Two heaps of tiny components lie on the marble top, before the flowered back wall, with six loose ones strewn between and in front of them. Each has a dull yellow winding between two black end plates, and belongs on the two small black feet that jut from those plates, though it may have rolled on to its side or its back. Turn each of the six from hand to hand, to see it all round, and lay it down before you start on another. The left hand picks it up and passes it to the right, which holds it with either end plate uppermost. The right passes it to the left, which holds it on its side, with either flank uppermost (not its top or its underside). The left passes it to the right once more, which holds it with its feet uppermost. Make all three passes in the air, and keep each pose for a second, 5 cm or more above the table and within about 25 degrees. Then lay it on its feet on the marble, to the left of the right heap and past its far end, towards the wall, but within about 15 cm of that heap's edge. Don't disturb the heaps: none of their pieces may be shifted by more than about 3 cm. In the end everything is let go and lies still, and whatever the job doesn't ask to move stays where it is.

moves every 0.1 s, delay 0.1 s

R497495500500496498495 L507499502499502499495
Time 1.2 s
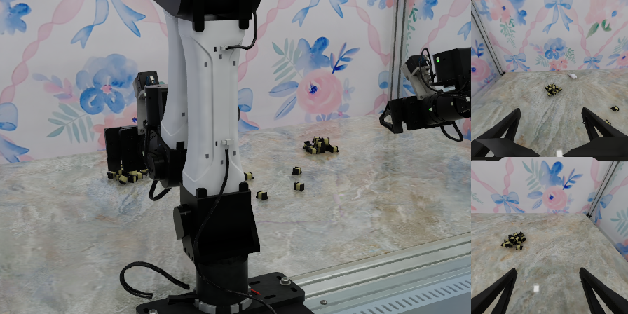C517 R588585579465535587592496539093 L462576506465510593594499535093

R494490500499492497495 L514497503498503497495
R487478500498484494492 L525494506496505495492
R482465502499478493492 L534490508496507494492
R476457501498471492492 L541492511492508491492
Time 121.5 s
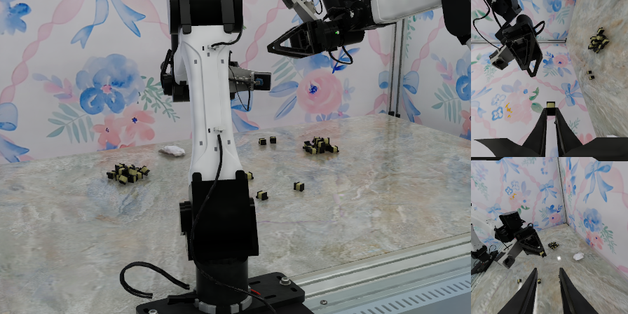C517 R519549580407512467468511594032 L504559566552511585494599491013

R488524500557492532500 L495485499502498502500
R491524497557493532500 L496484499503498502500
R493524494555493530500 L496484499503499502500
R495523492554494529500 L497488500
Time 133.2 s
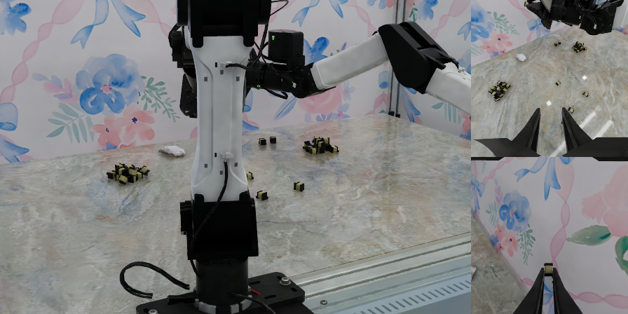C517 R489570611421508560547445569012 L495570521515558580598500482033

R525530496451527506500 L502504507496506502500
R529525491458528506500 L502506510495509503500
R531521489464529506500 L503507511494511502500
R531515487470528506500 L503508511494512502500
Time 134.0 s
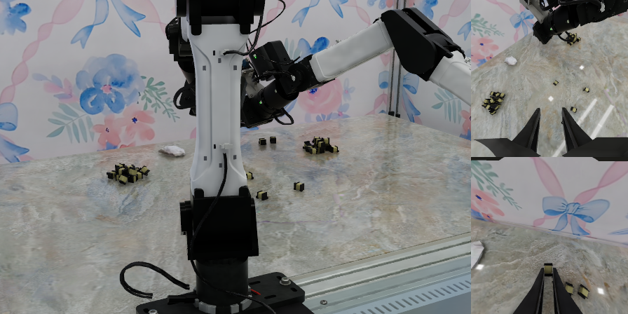C517 R507598605460557572584491554013 L497573527525565572593505463033

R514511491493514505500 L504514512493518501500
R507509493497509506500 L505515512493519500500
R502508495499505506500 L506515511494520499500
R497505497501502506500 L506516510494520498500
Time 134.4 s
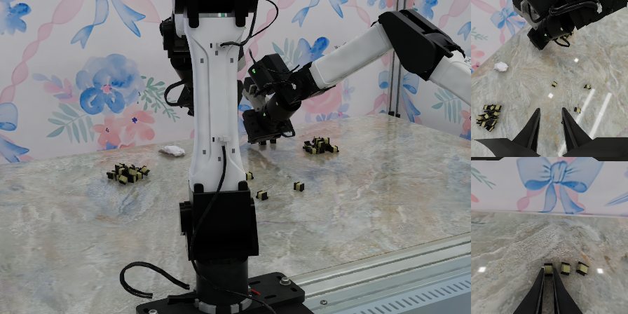C517 R512605603469562572590494544013 L498576532534569564585505448033

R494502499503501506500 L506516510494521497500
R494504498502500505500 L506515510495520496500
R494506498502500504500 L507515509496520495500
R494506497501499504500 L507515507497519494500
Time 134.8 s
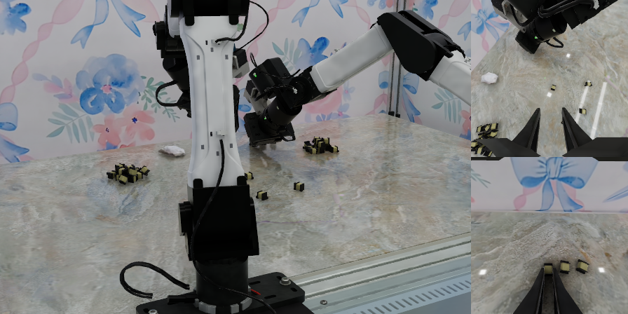C517 R512605604468560573590496543013 L499580537545571555575504434033

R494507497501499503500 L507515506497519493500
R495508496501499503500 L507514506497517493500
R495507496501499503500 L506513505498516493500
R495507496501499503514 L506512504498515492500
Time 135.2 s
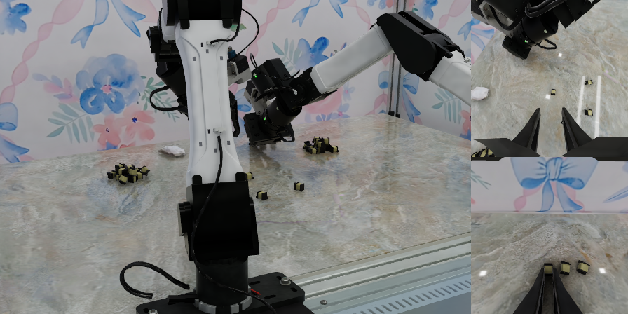C517 R512606604468560574590496543013 L500583542554569547563503422033

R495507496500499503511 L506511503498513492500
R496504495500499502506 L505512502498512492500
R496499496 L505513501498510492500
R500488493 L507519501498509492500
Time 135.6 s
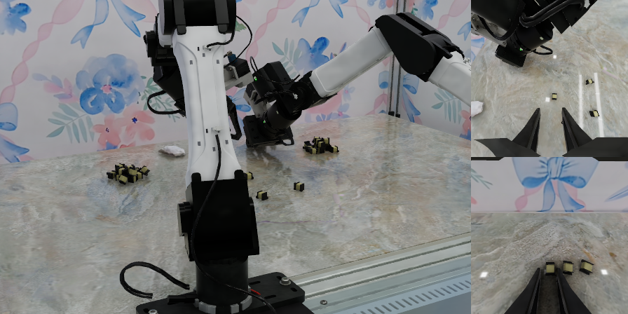C517 R511607603467558574590497543023 L501585544561567542554504416033

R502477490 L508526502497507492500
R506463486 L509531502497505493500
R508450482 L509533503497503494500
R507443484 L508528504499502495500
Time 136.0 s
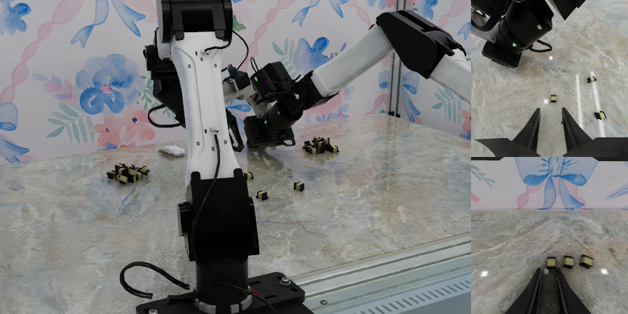C517 R512606599468561573590496543023 L502592546564566539550502414033

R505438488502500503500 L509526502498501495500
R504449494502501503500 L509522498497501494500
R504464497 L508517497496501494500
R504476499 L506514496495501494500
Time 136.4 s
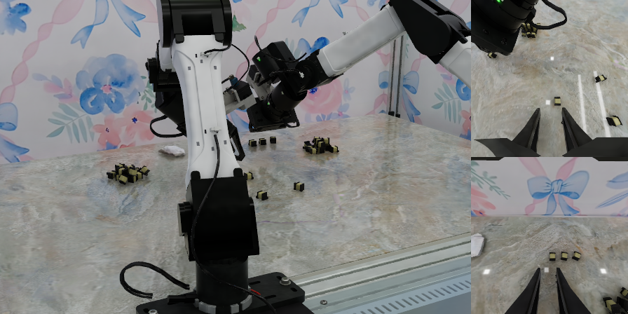C517 R513595597467560573590497544023 L503596547564565540549504413033

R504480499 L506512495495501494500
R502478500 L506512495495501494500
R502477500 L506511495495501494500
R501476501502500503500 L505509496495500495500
